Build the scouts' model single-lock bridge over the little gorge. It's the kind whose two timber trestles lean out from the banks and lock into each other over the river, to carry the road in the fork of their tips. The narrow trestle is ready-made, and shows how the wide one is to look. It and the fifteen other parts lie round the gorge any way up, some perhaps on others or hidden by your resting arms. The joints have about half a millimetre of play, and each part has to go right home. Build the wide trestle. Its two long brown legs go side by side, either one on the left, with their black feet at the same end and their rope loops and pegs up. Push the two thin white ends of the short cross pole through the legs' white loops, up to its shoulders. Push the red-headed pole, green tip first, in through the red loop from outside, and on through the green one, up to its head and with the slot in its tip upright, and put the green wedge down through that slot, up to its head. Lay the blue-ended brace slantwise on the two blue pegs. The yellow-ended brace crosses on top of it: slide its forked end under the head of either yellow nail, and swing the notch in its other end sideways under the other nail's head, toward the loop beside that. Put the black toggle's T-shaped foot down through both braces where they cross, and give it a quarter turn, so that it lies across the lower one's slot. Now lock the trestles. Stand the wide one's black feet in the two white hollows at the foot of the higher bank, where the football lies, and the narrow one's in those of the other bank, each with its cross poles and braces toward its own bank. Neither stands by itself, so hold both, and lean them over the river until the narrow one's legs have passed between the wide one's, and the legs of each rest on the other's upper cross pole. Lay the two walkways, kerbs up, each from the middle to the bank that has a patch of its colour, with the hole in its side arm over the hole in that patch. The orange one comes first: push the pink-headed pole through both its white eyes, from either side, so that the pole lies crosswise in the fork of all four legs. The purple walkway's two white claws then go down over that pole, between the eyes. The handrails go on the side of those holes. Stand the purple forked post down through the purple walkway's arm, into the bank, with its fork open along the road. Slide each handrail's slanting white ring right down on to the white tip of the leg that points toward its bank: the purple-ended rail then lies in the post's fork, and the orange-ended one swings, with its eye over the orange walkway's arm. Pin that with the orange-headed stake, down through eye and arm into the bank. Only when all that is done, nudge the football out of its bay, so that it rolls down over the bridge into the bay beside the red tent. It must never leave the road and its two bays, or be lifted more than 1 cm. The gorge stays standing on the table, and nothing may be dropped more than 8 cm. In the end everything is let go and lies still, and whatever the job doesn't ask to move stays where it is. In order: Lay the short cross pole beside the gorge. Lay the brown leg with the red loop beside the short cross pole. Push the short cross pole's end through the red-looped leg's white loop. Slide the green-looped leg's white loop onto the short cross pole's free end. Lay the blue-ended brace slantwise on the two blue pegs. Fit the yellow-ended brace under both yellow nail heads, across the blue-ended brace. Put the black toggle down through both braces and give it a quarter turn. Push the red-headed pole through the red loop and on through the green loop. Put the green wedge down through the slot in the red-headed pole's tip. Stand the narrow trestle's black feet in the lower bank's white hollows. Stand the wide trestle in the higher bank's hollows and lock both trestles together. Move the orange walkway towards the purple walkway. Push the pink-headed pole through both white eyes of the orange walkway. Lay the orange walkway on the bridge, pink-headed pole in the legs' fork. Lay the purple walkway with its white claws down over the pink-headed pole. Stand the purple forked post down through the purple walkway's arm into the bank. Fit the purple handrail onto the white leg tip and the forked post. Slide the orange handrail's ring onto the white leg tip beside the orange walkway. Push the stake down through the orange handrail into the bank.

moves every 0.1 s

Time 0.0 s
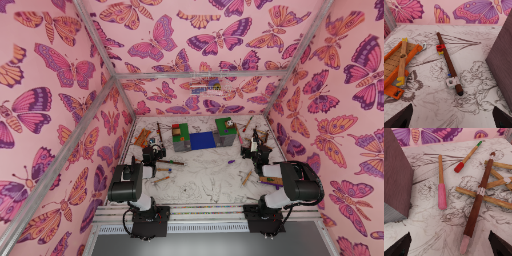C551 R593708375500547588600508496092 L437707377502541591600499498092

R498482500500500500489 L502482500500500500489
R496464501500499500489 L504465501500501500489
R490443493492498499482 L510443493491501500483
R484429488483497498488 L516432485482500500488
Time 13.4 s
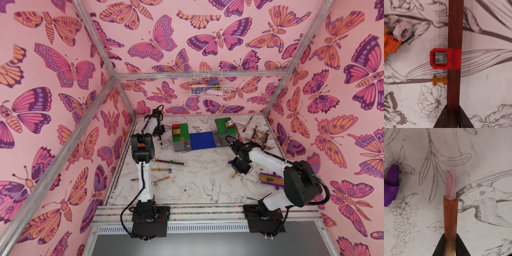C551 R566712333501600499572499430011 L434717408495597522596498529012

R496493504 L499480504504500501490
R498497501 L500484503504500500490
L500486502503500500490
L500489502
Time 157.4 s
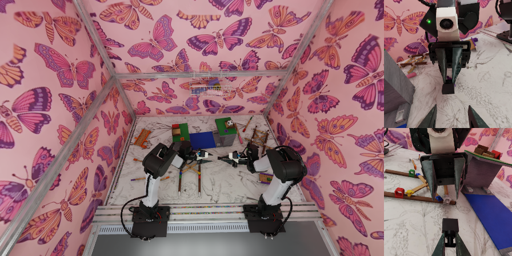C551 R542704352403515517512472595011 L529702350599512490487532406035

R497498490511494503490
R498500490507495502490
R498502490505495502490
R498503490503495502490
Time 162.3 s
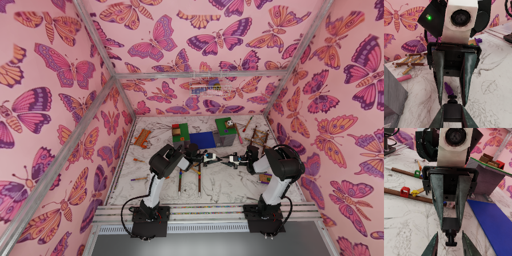C551 R542704349402513514509465593028 L539704348599513493490529405019

R516492504503500500500
R512490502503499501500
R509494495501497502500
R507496493500496502500
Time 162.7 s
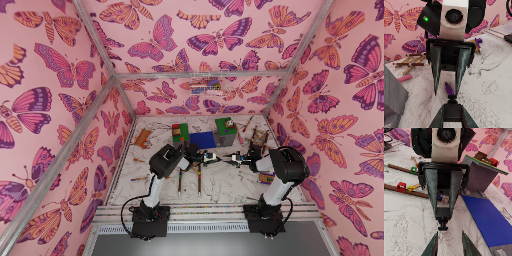C551 R546703351402513516511464593028 L539704348599513494490529405019

R508496492500496502500
R508495492500496502500
R508495491500496502500
R507495490499496503500
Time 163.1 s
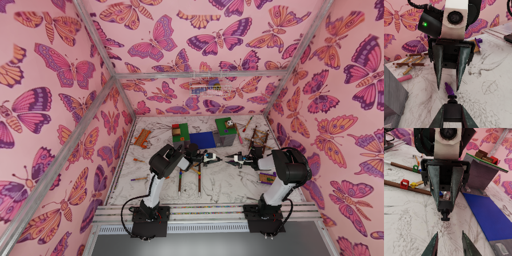C551 R549704350402514516510464593028 L539704348599513494490529405019

R505495491499496503500
R502494492499496503500
R501492494500497504500
R500491495500497504500
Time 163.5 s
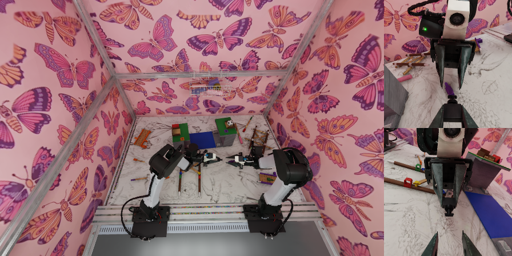C551 R550705349402515515509465593028 L539704348599513494490529405019

R500491495501497504500
R500491495500498504500
R500492497501498503500
R500494498
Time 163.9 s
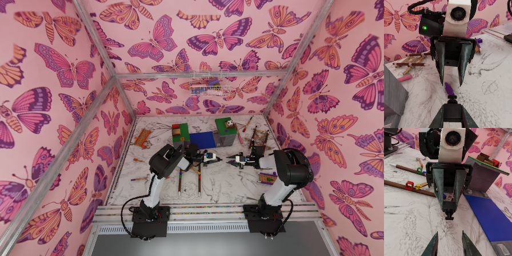C551 R550703348402512513508464593028 L539704348599513494490529405019

R500498498
hold
hold
hold
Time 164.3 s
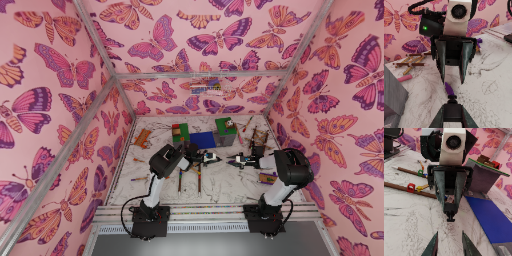C551 R550702348401511512508465593028 L539704348599513494490529405019

hold
L493497501493497502490
L487493504486493504490
L482492504476488508490
L480488505470484510490
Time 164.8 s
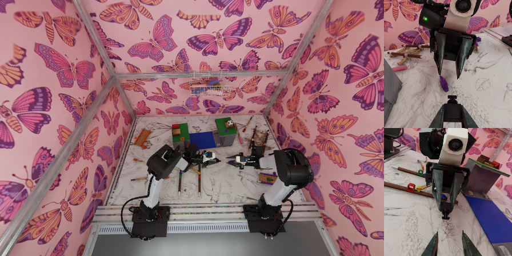C551 R550702348401511512508465593028 L537705347598518495493514401019

L480489508466481512490
L479497507462479514490
R486498497495500495500 L479505507459477516490
R472495492491499489500 L478507507458475517490
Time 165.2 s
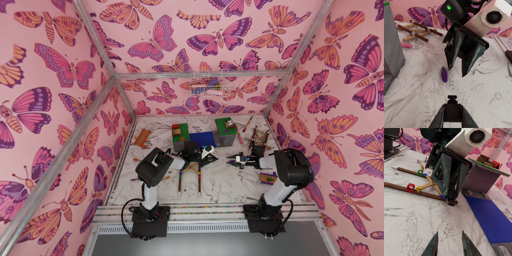C551 R548701347401513511506465594028 L532702348595530504510481402019

R454492489486502483500 L477510503459474518490
R446493488482507478500 L477509500460473518490
R447500487479516476500 L476508499462472518490
R452507488478522475500 L474507499463471519490
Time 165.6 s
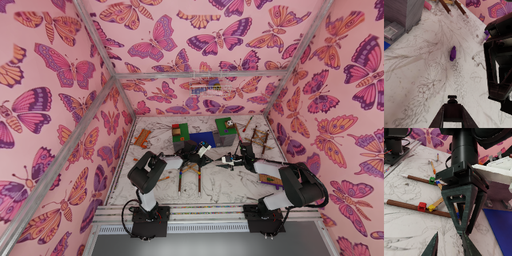C551 R529695339405531505496474597028 L526705347586550510539450423019

R462515487480528476500 L471506497465469520490
R469520486482532478500 L469506495466468521490
R475519487487535482500 L466505491468467522490
R478515488491536487500 L463504490470467523490
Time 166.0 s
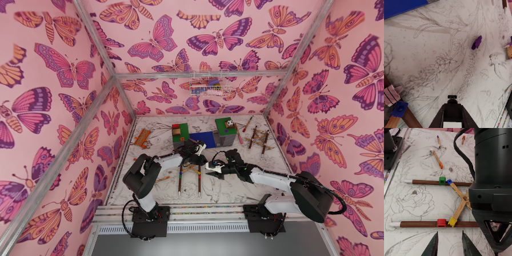C551 R515698327415552513508488599028 L518708346570570513568440457019

R484517489494537491500 L460503488472465524490
R488518490496537495500 L457501487473465525490
R493514494499535500500 L455502485475464528490
R494507498502533505500 L453502485476463530490
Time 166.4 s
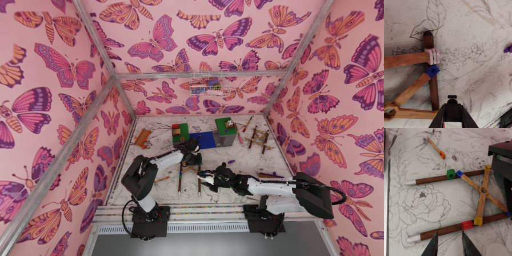C551 R509704316426561528529491595028 L509708343548587511588452496019

R496500504503529509500 L453501485479463531490
R496494505503526512500 L452502486481464532490
R498491510503520512500 L456508490484467531490
R498490512503515510500 L461510492486471529490
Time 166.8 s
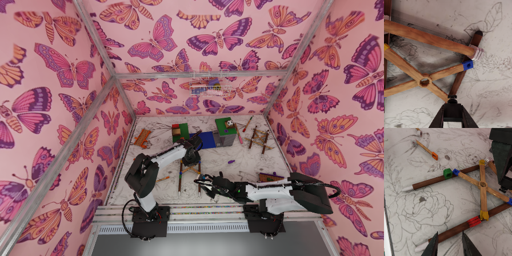C551 R508705313429558540544492589028 L501708343523597507592476530019

R500492512503511508500 L468512496490476525490
R500494510503508506500 L474510499493480521490
R500495508503507505500 L480507498495486516490
R500496507503506504500 L484503496497491511490
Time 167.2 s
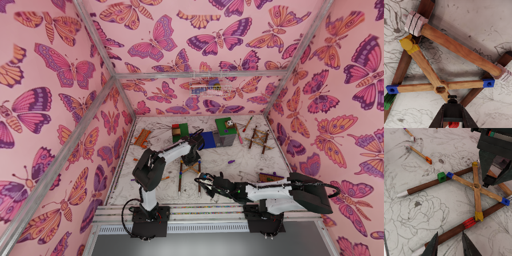C551 R508704315430556544549493587028 L497711344507600504588492547019

R499496506502505504500 L486500494498495508490
R498495504502503504500 L488499494498497507490
R498495502501501503500 L489499494498498507490
R498497500 L489499494498498506490
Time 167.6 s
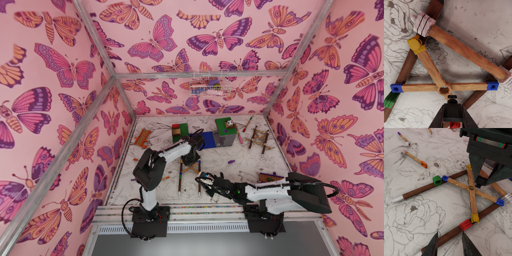C551 R508703316430553548553493585028 L495711344504600503587495549019

L491499496499499505490
L494500497499499503490
L497500498
hold
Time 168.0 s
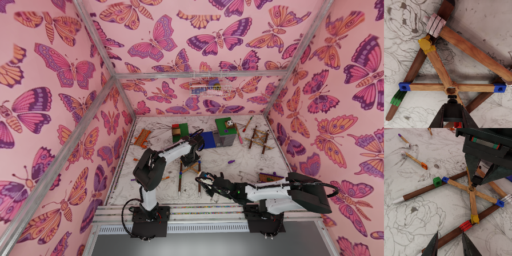C551 R508703316430552548553493585028 L494711343501600502587498550019

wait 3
L499505498499500500490
L498509497499500501490
L497510496
L497511496
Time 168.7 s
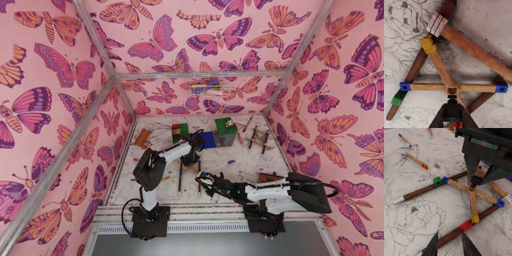C551 R508703316429552548552493585028 L493711343500600502587499550019

L497513497
L498513498
L498514498
L498515498
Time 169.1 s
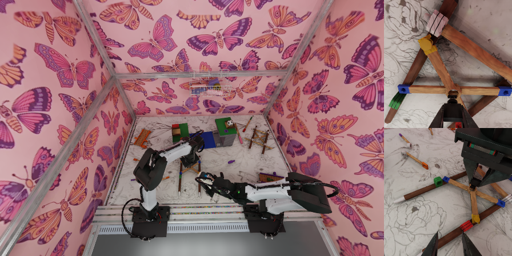C551 R508703316429552547552493585028 L493713343500600502587499550019

L498515498
L499514499
L499514500500500500490
L499511500
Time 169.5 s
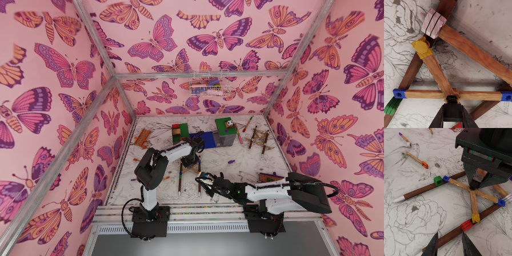C551 R508703316430553547552493585028 L494715343500600502587499550019

L498510499
L498508498
L498508498
L498508498
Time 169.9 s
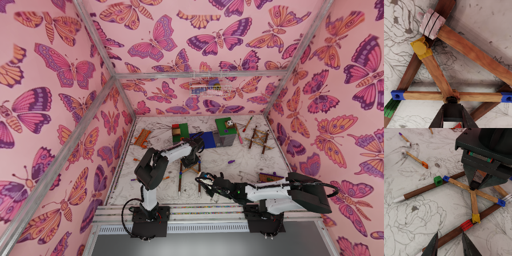C551 R508704316430553547552493585028 L494716343501600502587498550019

L498507498
L498506498
L499504499
L499502499
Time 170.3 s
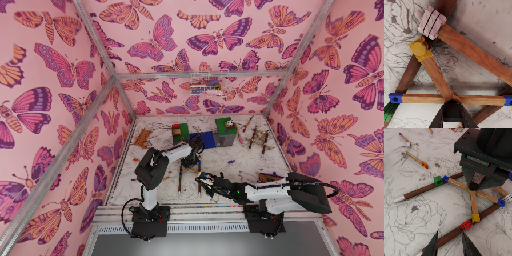C551 R508704316430553547552493585028 L493717343501600502587498550019

L499502499
L499502499
L499502499
L499502499
L499502499
L499501499
L499502499
L499501499
L499501499
L501500501
L503499502501500499490
L501498501501508499490
L499498499501515500490
L499498499501527500490
L499499499501537500490
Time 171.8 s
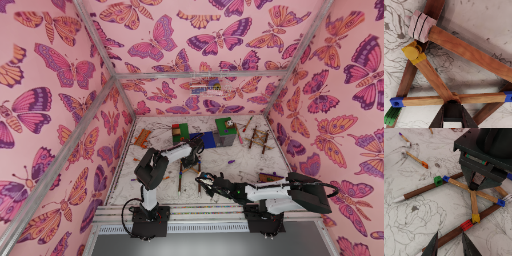C551 R508704316430553547552493585028 L493717343501600503593498538019

L498499500500544500490
L497499501500548501490
L497500501500550501490
L498500500500552501490
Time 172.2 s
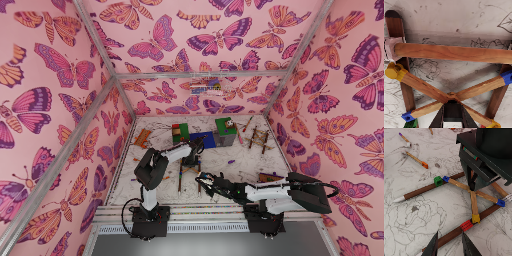C551 R508703316429553547552493585028 L493717342502600502600498495019

L498500500500553500490
L498500500500553500490
L498500499500553500490
L498500499500552500490
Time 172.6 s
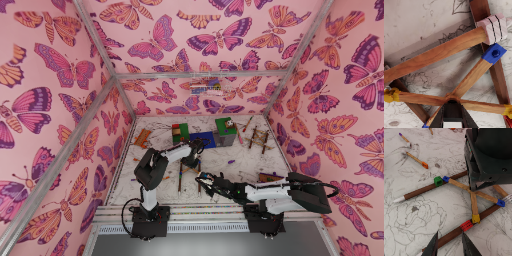C551 R508703316429553547552493585028 L493717342502600501585498448019

L498500499500549500490
L499501499499546500490
L499501499499539500490
L499501499499533500490
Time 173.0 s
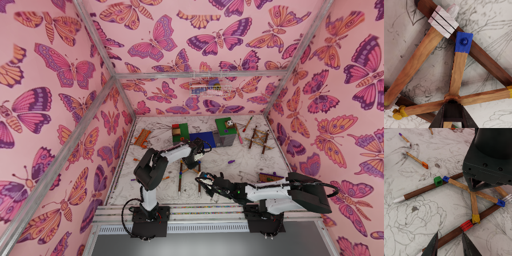C551 R508703316429553547552493585028 L492717342502600500557499418019

L499501500499523500490
L499501500499514500490
L499501500499508500490
L499501500499504499490
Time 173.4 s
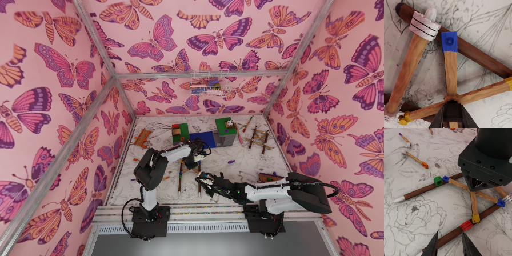C551 R508703316429553547552493585028 L492717342502600500545499411019

hold
hold
hold
hold
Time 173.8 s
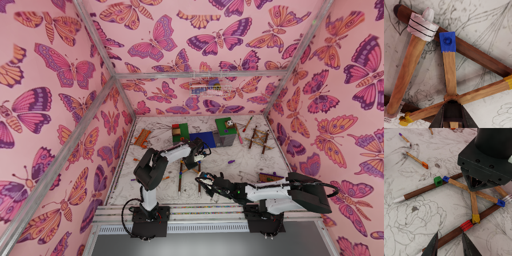C551 R508703316429553547552493585028 L492717342502600499543498410019

hold
hold
L499501500500500500515
L499501500500500500515
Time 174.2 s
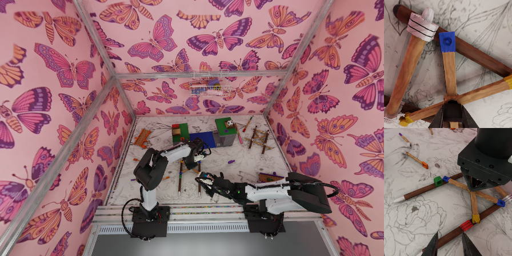C551 R508703316429553547552493585028 L492717342502600499543498410025

L499501500500500500514
L501498501
L501498501
L501498501
L501498501
L501498501
L501498501
L501498501
L501498501
L501498501
L501498501
L501498501
L501498501
L501498501
L501498501
L501498501
L501498501
hold
R510493509501503497500 L502489503
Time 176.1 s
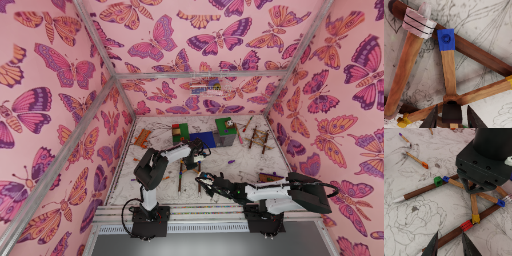C551 R508703316430553547552493585028 L491718341502600499543498410033

R520486517502507494500 L503480505502499498500
R543503522502510485500 L502467504
R562525524502512476500 L501458502501500499500
R576544527500516469500 L478460491499509493493
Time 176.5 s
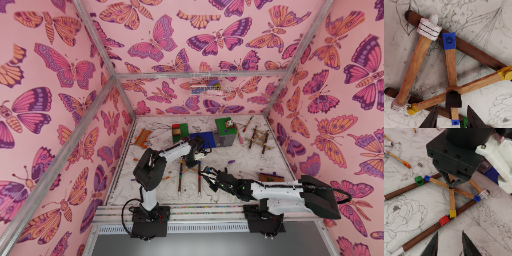C551 R517701324439557556560486579028 L492711343503600499542498409032

R585553528498519467500 L456466480497518487493
R586542534498524470500 L443485468497526482488
R584528538499528475500 L449500463500533479491
R582514541500532480500 L472515466504535478490
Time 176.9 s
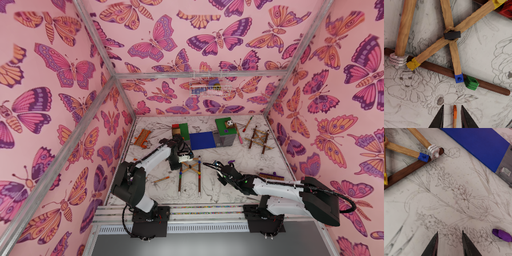C551 R541710336472569567573471561028 L471707334515599495527491404018

R581506542501534483500 L488522473508534477494
R578497543502536487500 L503520485510529480500
R574490544503537490500 L510517493511523482500
R572485544503538494500 L514507502510516486500
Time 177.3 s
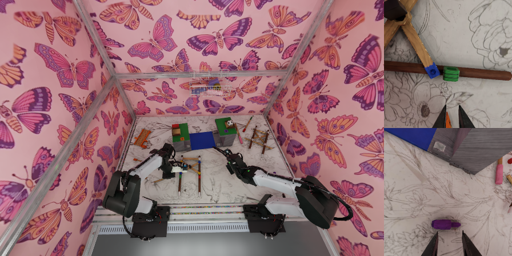C551 R563708352506568573587461529028 L467715326527596492502491400014

R570483544504539497500 L513501505508510489500
R567483546504539501500 L512496507506506492500
R565485547504538503500 L509495504504504493500
R560491551505535506500 L508496502502502494500
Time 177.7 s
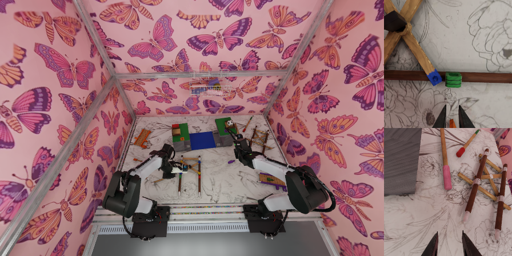C551 R583701371533565569592462490028 L469716328531595495496496400014

R556495553506533508500 L507496501502502494500
R547505556506528510500 L506497500501501496500
R541511560507525513500 L504498499501501497500
R529521562508519515500 L502499499
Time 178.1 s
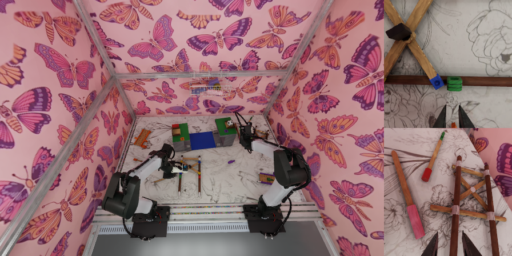C551 R598702392547564561588473461028 L470715328535594496495498400014

R518528562509515517500
R505529556510509516500
R498527550511505516500
R494518539511502513500
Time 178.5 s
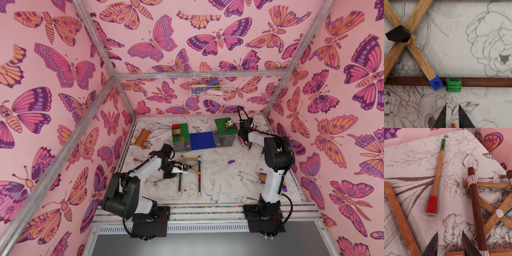C551 R600710410543565562587488452028 L470715328535593496495498400013

R493511533511501511500
R495505521508501508500
R497503512506501506500
R500504504503501504500
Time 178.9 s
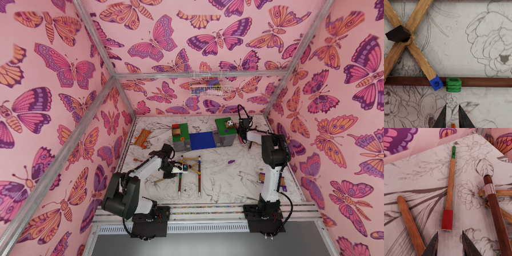C551 R599711416539563567587498451028 L470715328535593496495498400013

R501505502501502503500
R502506500
R502507499
R502507499
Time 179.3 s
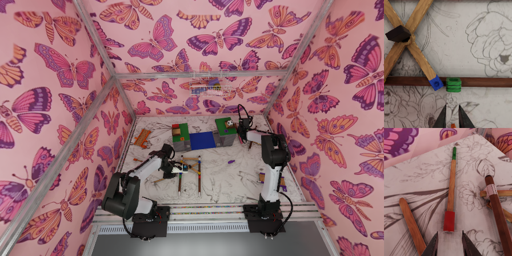C551 R598712417539563568587500450028 L470715328535593496495498400013

R502505499
R501503499
hold
hold
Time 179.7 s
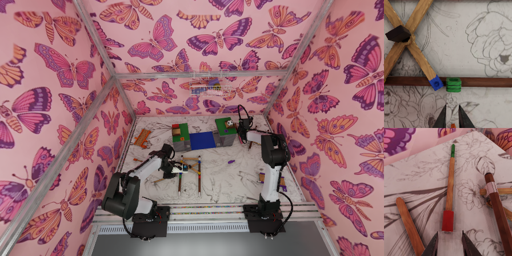C551 R599713417539563567586501449028 L470715328535593496495498400013

hold
R502505504
R504510508499500501500
R503509507
R504511505
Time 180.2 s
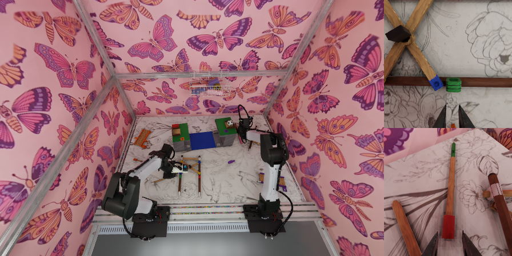C551 R600715419539564567586501449028 L470715328535593496495498400013

R503509504
R503508506
R503508507
R502504506
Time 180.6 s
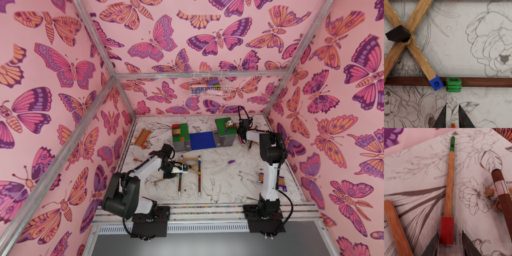C551 R601719419539565565586501449028 L470715328535593496495498400013

R501503506
R501502506
R502504507
R502504506
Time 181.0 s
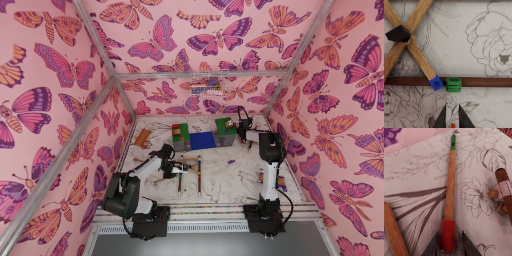C551 R601720420538565566586501449028 L470715328535593496495498400013

R502502505
R501499504
R500497503
R500497503
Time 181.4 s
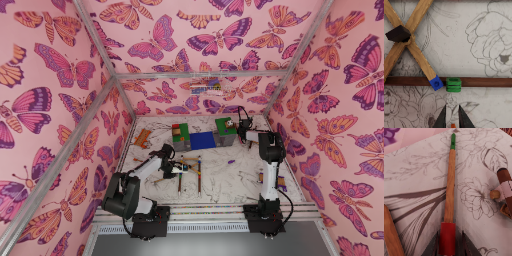C551 R601721421538565566586501449028 L470715328535593496495498400013

R500498502
R500498502
hold
hold
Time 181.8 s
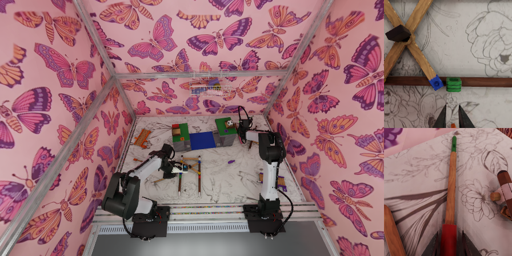C551 R601720422538564566586501449028 L470715328535593496495498400013

hold
R500501500500499499471
R500501500500500500471
R500501499500500500484
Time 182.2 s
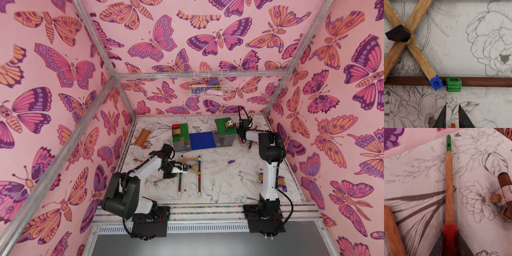C551 R601720422538564567586501450016 L470715328535594496495498400013

R500502499500500500484
R500501499500500500484
R500492499
R500483500501500500490
R500475499
R501467499
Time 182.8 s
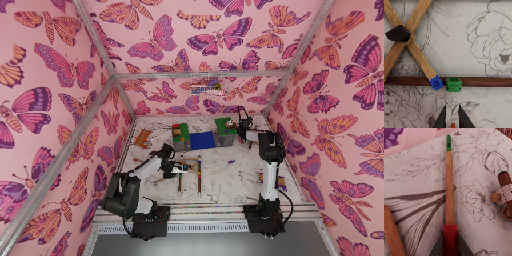C551 R601720422538564566586501450016 L470715328535594496495498400013

R500462499
R500457500501500500490
R500461501
R500468501
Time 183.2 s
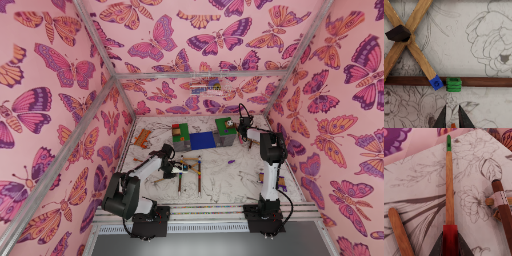C551 R601715422538565566586500450016 L470715328535594496495498400013

R500476499
R500479499
R500478500
R500478501503500500490
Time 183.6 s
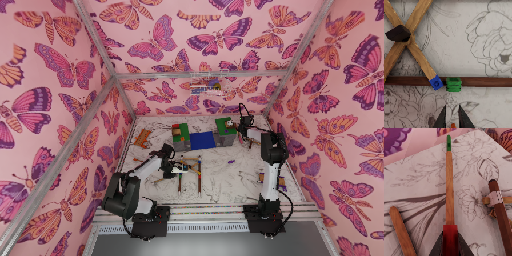C551 R602713421538566565586500450016 L470715328535594496495498400013

R500482502503500500490
R500490502
hold
R500505499
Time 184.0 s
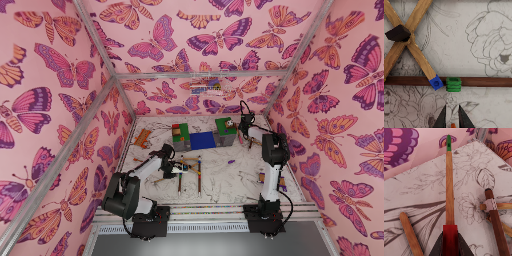C551 R601708422538564567586501450016 L470715328535594496495498400013

R500505499
R500505499
R500504500
R500504500
R500504500
R500504500
R500504500
R500504500
R505495492499504502490
R509486485498508504490
